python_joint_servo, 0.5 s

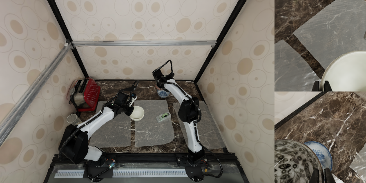R joints 23 131 126 -63 40 59, 518 -197 157, 50 -47 -72, -69 -72 -1, 6. L joints -30 82 57 -28 8 7, 318 101 142, 46 -42 -79, -64 -77 3, 8. Camera -124 64 881, 63 -1 -77, -1 -100 0
right.servo_j([0.409, 2.293, 2.202, -1.096, 0.694, 1.028])
right.gripper.move(0.006)
left.servo_j([-0.516, 1.428, 0.997, -0.489, 0.135, 0.130])
left.gripper.move(0.008)

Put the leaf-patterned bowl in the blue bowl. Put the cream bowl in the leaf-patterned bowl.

right.servo_j([0.410, 2.311, 2.227, -1.103, 0.697, 1.034])
right.gripper.move(0.000)
left.servo_j([-0.516, 1.428, 0.997, -0.488, 0.136, 0.130])
left.gripper.move(0.000)
